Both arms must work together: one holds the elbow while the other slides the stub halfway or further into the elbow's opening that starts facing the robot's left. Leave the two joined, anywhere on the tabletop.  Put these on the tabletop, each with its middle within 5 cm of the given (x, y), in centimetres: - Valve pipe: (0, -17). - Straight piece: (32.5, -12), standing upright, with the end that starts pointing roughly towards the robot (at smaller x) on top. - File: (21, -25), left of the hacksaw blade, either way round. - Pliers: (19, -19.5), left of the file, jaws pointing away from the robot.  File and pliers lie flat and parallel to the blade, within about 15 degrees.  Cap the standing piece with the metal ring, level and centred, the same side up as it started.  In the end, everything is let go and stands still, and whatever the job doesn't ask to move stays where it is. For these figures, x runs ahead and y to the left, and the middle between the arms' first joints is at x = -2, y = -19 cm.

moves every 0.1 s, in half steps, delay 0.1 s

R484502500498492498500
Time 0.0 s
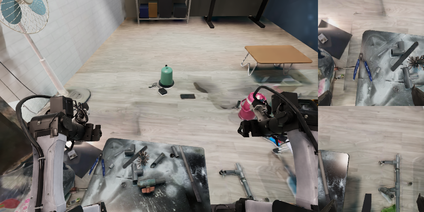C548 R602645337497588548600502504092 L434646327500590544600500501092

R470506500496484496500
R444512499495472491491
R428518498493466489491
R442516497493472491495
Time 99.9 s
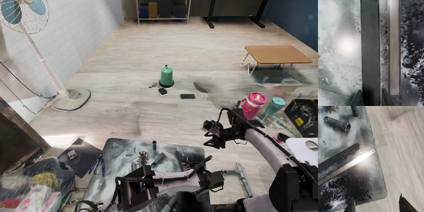C548 R561680347435572523532499595049 L544712305491592539597500523021

R500506500 L498524504
R500506500 L498522504
R500504500 L500520504
R500504500 L500520504
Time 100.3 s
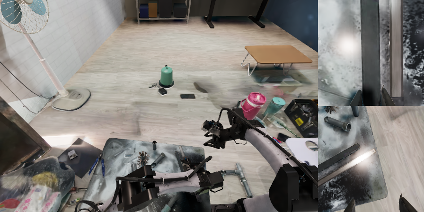C548 R561680347435572522532500595049 L544713305490592539597501523021

R500504500 L498518502
R500504502 L500510502
hold
hold
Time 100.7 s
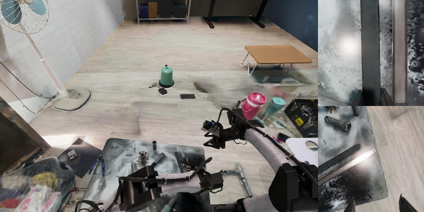C548 R561681347435573522532500595049 L544716305488591539597502523021

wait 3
L500502500
L500504500
L500506500
L498508500
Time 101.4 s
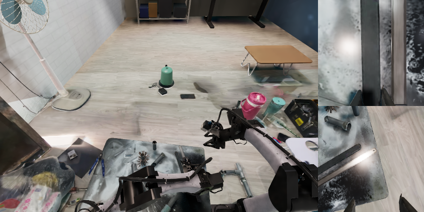C548 R561681347435573522532501595049 L544716305489591540597502524021

L498506500500500500514
L496504500500500500513
L496502500500500500511
L494502497
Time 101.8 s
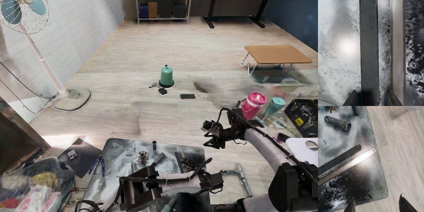C548 R561681347435573522532501595049 L544717305489591541597501523032

L494502497
L494502497
L498496498
L500490500498498498500
L502466498
L504442500
L481420506494498499500
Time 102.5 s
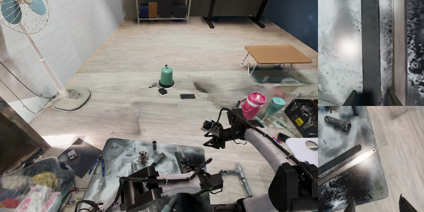C548 R561681347435573522532501595049 L543717305487590540597504524032

L474398515495496495500
L461400520491496491500
L452412529491496489500
L434436527489498493500
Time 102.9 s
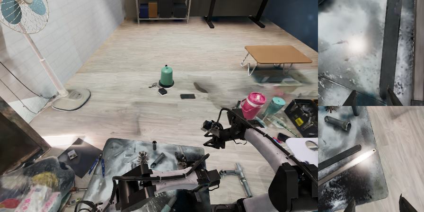C548 R561681347435573522532501595049 L535709305481591536596510526033

L444460514488500499500
L442466511488502499500
L438466511486502496500
L424460515486500496500
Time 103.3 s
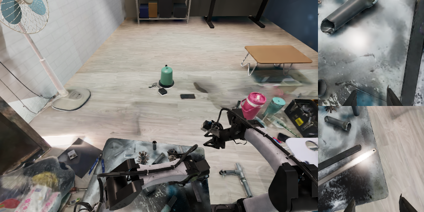C548 R561681347435573522532501595049 L521706308477593529595514529033

L446460516489502493500
L446464514489502493500
L438470511487504494500
L426470516487502494500
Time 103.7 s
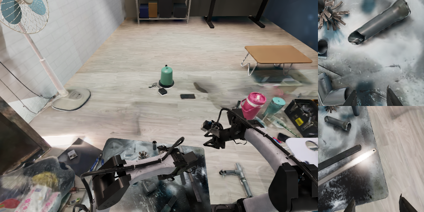C548 R561681347435573522532501595049 L511703310476594523594516530033

L448470514491504493500
L448470512491504491500
L440474511489504491500
L425472517487502488500
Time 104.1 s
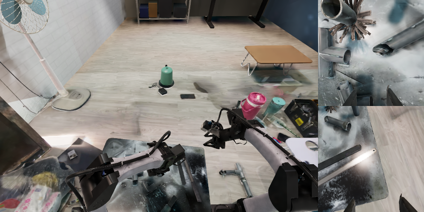C548 R561681347435573522532501595049 L500702312475595517593519531033

L446472516491504489500
L448476514493506489500
L442478513491508489500
L428478516491506487500
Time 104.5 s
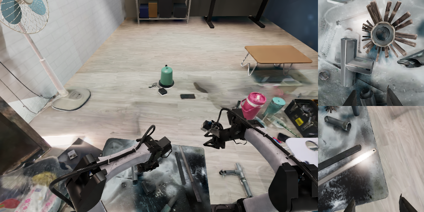C548 R561681347435573522532501595049 L488701314476597510592519533033

L448476514495506487500
L448478514495508487500
L442480515493508487500
L427480518494506485500
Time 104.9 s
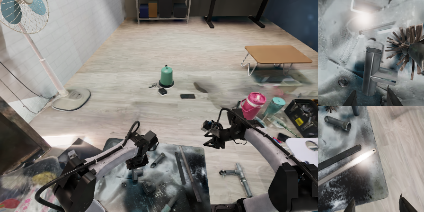C548 R561681347435573522532501595049 L474700316479598503592519535033

L448480514497508488500
L448482514500510486500
L442484517498510486500
L427482522500508484500
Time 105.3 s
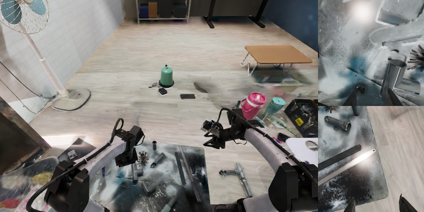C548 R561681347435573522532501595049 L464699318482598499592517535033

L450482518502510486500
L450482518504512486500
L443484520504512484500
L427486524504508484500
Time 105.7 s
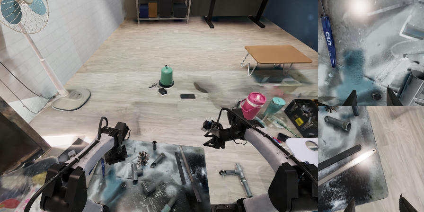C548 R561681347435573522532501595049 L453698320487599496592514536033

L447484520506510487500
L449486522508512487500
L446488528508512487500
L440490529508510487500
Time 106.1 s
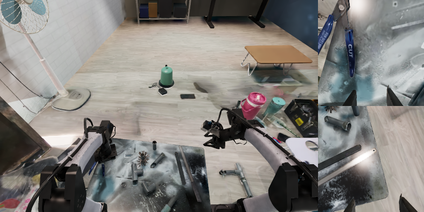C548 R561681347435573522532501595049 L442698321492600494592509538033

L448490530507510489500
L470484533511510491500
L479486538515510492500
L483492538515508494500
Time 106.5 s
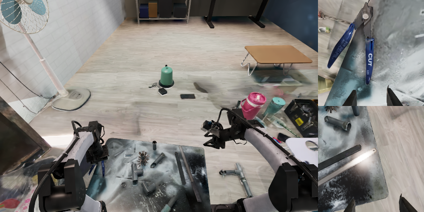C548 R561681347435573522532501595049 L434700320496600492593507537033

L482498532513506493500
L485498526511506495500
L487498523509506495500
L492498517507504495500
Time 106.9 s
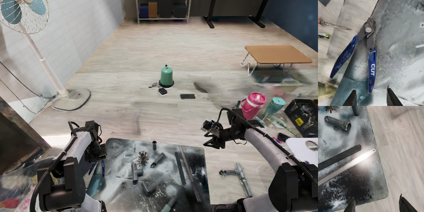C548 R561681347435573522532501595049 L431701323497600496593504536033

L496502516505504495500
L498504514507504495500
L501508512506504497500
L501506508504504496500
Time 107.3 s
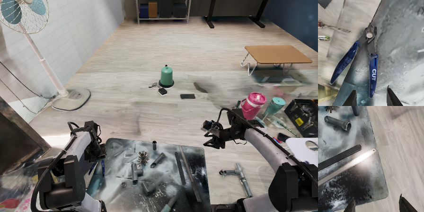C548 R561681347435573522532501595049 L430703324497600496593504536033

L501500508504502496500
L501496510504502496500
L501494512504502496500
L501494512504502496500
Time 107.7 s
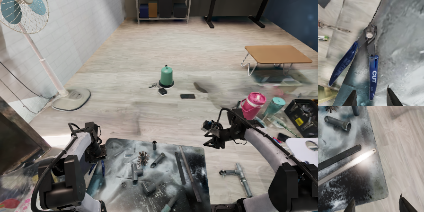C548 R561681347435573522532501595049 L430704324498600496593504535033

L501494512504502496500
L499492512504502496500
L499492512
L497492512
L499492512
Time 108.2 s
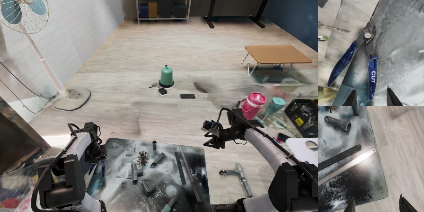C548 R561681347435573522532501595049 L431704324499600496594502535033

L497492512
L497494508
L498496504
hold
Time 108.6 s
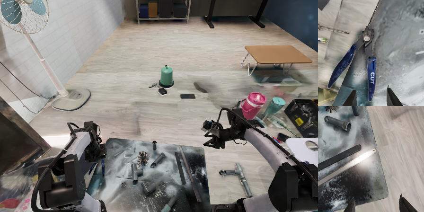C548 R561681347435573522532501595049 L430704325499600498594501535033

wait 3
L500518496
L501534494
L504538486
L507548471490502497500
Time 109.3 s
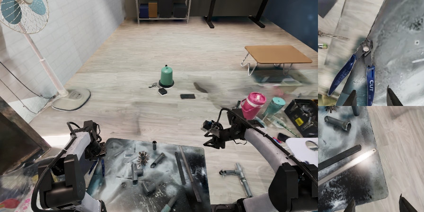C548 R561681347435573522532501595049 L429705328498600503594501535033

L505546472492502497500
L505544474492500497500
L507540473490500497500
L509538475490500497500
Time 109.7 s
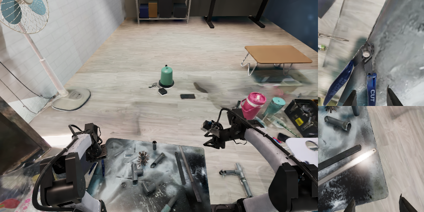C548 R561681347435573522532501595049 L429709328498600503594501534033

L509534475490500499500
L507532475490500499500
L507534475490500499500
L507530475490500499500
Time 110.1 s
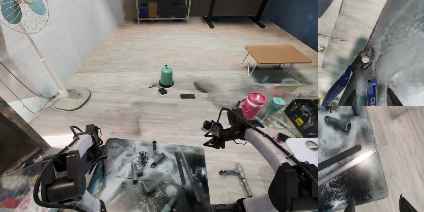C548 R561681347435573522532501595049 L429712328498600503594501534033

L509526473490500499500
L507520473492500499500
L507518475492500499500
L509518475492500499500
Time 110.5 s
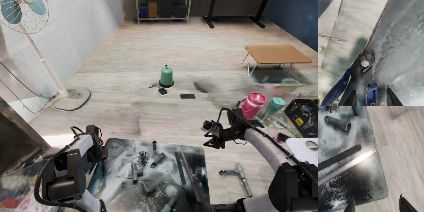C548 R561681347435573522532501595049 L429713328498600502594501534033

L507516475492500499500
L506512481494500499500
L503506488
L503504494
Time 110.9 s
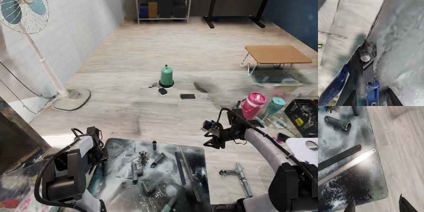C548 R561681347435573522532501595049 L430715325499600499594501534033

hold
hold
L500500498500500500467
L500500498500500500467
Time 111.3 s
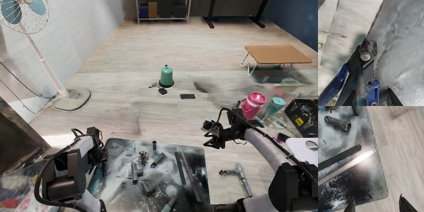C548 R561681347435573522532501595049 L430715325500600499594501534011

L498496502500500500489
L497490506502500502491
L497468506502500502491
L497446506502500502491
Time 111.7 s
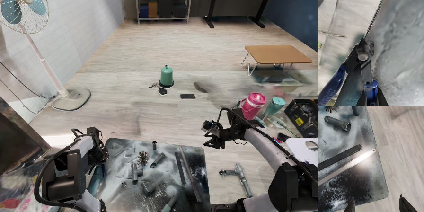C548 R561681347435573522532501595049 L430715325500600499594500534010

L511414505
L524386517510500503491
L554372524514498504491
L576376525516496504491
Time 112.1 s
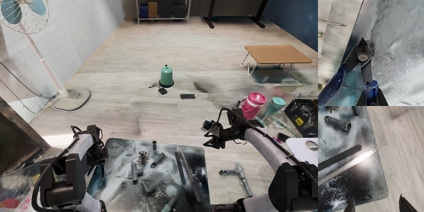C548 R561681347435573522532501595049 L435703320501600492595501533010

L594388519516494504491
L601396516516490502491
L595414513514488502491
L587430512514486502491
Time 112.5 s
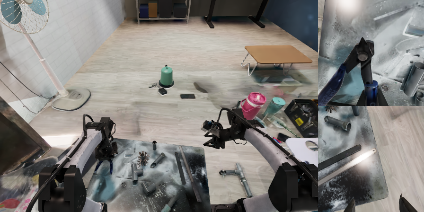C548 R561681347435573522532501595049 L450691320500600493595502530010

L581440509512484499491
L555452510512486499491
L557460511512486499491
L568464506508488499491
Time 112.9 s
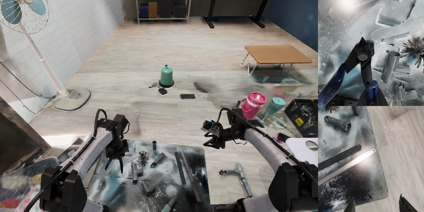C548 R561681347435573522532501595049 L462686320499600495595502533010

L584464504508490499491
L559472509508490499491
L562480507506490499491
L570480506506490499491
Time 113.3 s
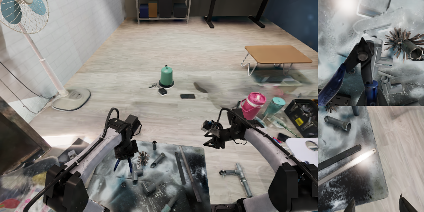C548 R561681347435573522532501595049 L474684319499600496594502534010

L588482506506492499491
L564482507506492499491
L564486507506490499491
L574490509506490497491
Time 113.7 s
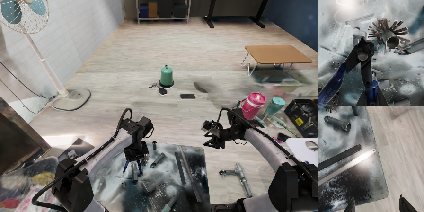C548 R561681347435573522532501595049 L485684318499600496594503534010

L590494506506492497491
L566492508506492497491
L567498510506492497491
L574502509507492495491
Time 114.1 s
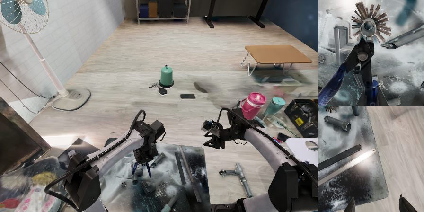C548 R561681347435573522532501595049 L496686316497600495593504536010

L590512506507494495491
L566504506506494497491
L566508508507492495491
L572516508507492495491
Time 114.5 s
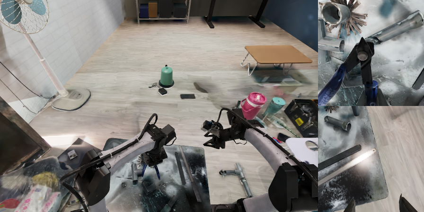C548 R561681347435573522532501595049 L505691315497600495593504536010

L584528506507494495491
L562518505504494496491
L558520507504494496491
L565524510507494495491
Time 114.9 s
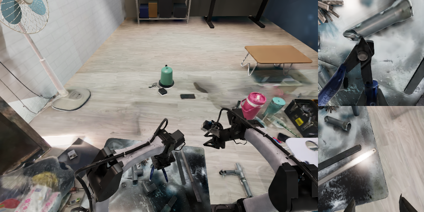C548 R561681347435573522532501595049 L514698314497600496593505538010

L576534507507496495491
L558524503504496496491
L545522507504496496491
L539518513507496495491
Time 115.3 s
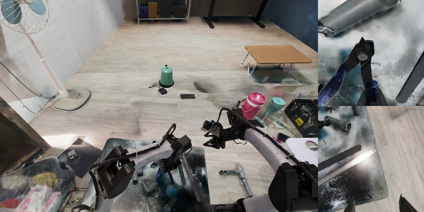C548 R561681347435573522532501595049 L522705314497600496592505538010

L537522510505498495491
L531518508
L522518505
L518516504
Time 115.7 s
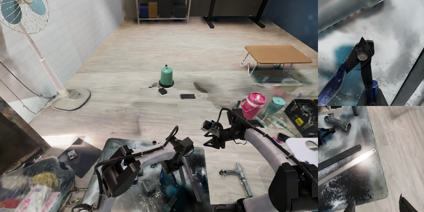C548 R561681347435573522532501595049 L525710315498600497592503539010

L514516502
L506520499
L502522496
L502522496
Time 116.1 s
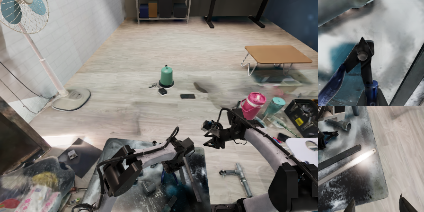C548 R561681347435573522532501595049 L527712316500600498592501540010

L504520496
L504514496
L502508496
L504504496
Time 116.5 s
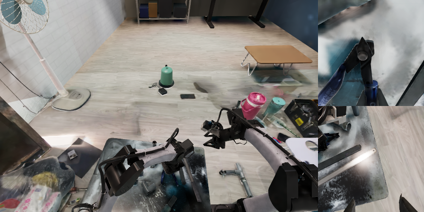C548 R561681347435573522532501595049 L527714316500600498592501540010

L504504496
L506504499
L504504498
L504502498
L504500500
L504498502
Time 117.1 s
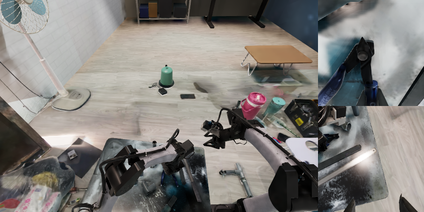C548 R561681347435573522532501595049 L527715315499600498592502540010

L504498502
L504498502
L504496502
L504496504
L504496504502500498523
L504496504502500498523
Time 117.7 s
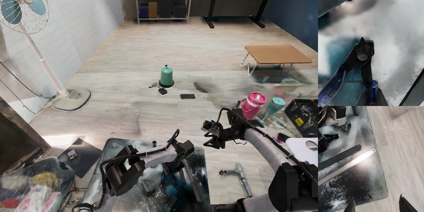C548 R561681347435573522532501595049 L527715315499600497592502540015

L505490505502500498516
L507484507504500496500
L507462507
L505442505
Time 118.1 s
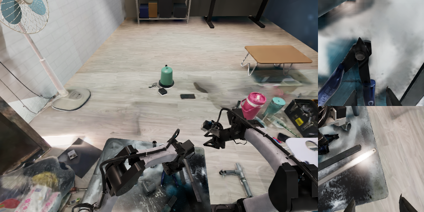C548 R561681347435573522532500595049 L527715315499600498592501540031

L488416497502500498510
L471398489502498498510
L444384475505498495522
L429378470507500491518
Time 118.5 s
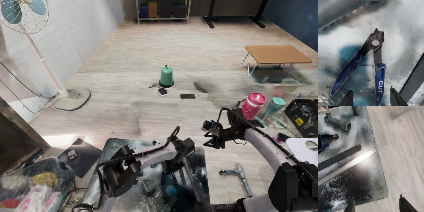C548 R561681347435573522532500595049 L524706313496600496592506540045

L427402467505500493510
L431438468
L452476482
L463492490
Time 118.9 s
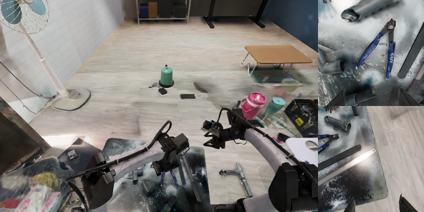C548 R561681347435573522532500595049 L517690308501600499592500540059

L474496495
L476494495
L476494495
L477494493
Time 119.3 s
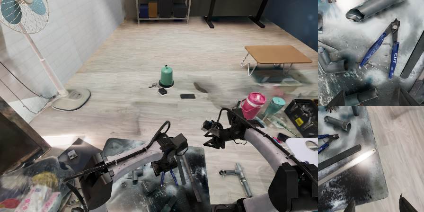C548 R561681347435573522532500595049 L515690308500600499592501540059

L482494496
L490494497
L494498499
hold
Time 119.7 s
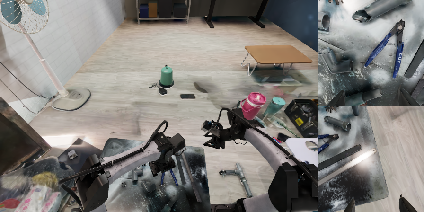C548 R561681347435573522532500595049 L513690307500600498592501539059

hold
hold
hold
hold
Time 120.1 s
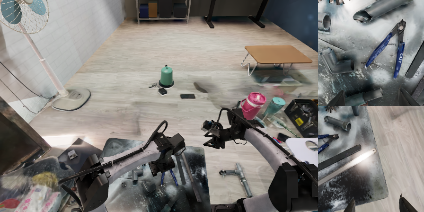C548 R561681347435573522532500595049 L513690307499600498592501539059

hold
hold
hold
hold
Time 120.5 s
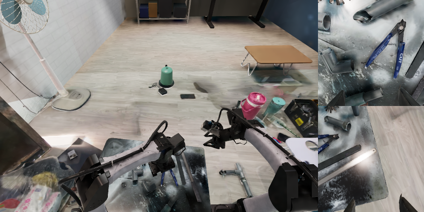C548 R561681347435573522532500595049 L513690307499600498592501539059

hold
hold
hold
hold
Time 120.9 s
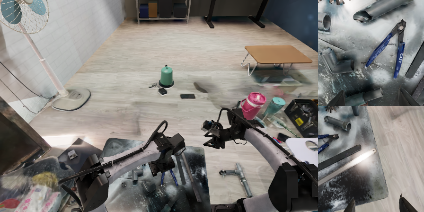C548 R561681347435573522532500595049 L513690307499600498592501539059

done
